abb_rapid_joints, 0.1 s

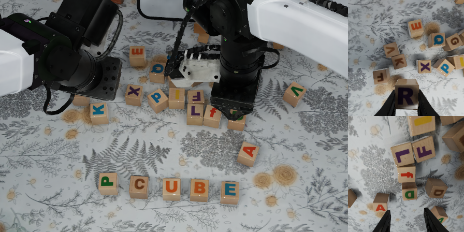R joints 40 115 96 -71 2 -39, 295 -66 82, 0 -4 -100, 98 -19 1, 48. L joints -29 84 57 -38 -8 -17, 314 162 97, 43 -8 -90, -17 -99 0, 29. Camera -99 -1 724, 49 5 -87, 7 -100 -2
T_ROB_R: MoveAbsJ [40.2,115.4,95.6,-71.2,2.0,-39.0], vmax, fine, tool0;
T_ROB_R: g_MoveTo 47.7;
T_ROB_L: MoveAbsJ [-28.5,84.4,57.3,-37.6,-7.8,-17.0], vmax, fine, tool0;
T_ROB_L: g_MoveTo 29.2;

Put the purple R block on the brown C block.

T_ROB_R: MoveAbsJ [39.5,118.8,95.4,-71.4,4.4,-40.7], vmax, fine, tool0;
T_ROB_L: MoveAbsJ [-43.0,78.5,51.3,-41.4,-16.6,-36.7], vmax, fine, tool0;
T_ROB_L: g_MoveTo 17.5;
